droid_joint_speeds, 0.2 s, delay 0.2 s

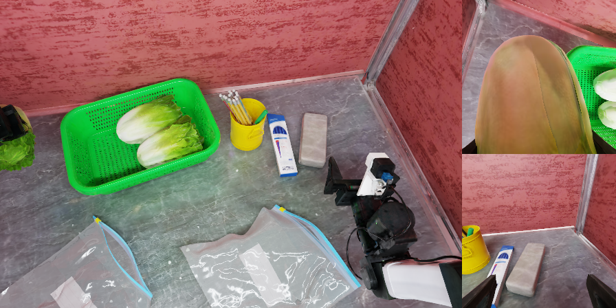R joints -3 89 12 74 6 3, 370 -333 144, 99 -12 -4, -13 -99 -3, 93. L joints 13 128 135 -71 7 -8, 517 394 198, 45 -4 -89, 27 -95 18, 80. Camera 66 -7 750, 52 -9 -85, -16 -99 0

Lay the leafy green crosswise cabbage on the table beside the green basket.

[0.00, 0.00, 0.00, 0.00, 0.00, 0.00, 0.00, -0.02, -0.16, -1.01, 0.76, 0.15, 0.19, 0.57]
